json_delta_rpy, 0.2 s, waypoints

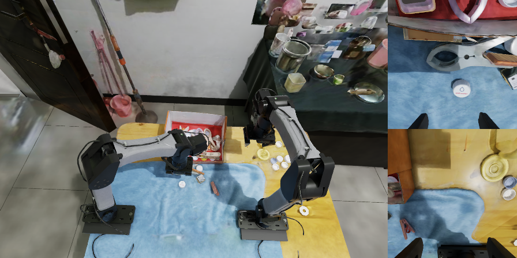R 261 -269 180, -1 0 -100, 0 -100 0, 69. L 160 36 87, -4 3 -100, -4 -100 -3, 54. Camera -174 -13 923, 55 0 -83, 3 -100 3

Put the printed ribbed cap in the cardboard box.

{"right": {"position": {"x": 0.1, "y": 0.0, "z": 0.1}, "grip": 0.76}, "left": {"position": {"x": -22.7, "y": -6.0, "z": -17.2}, "rotation": {"roll": -0.6, "pitch": -0.8, "yaw": 0.0}, "grip": 0.60}}
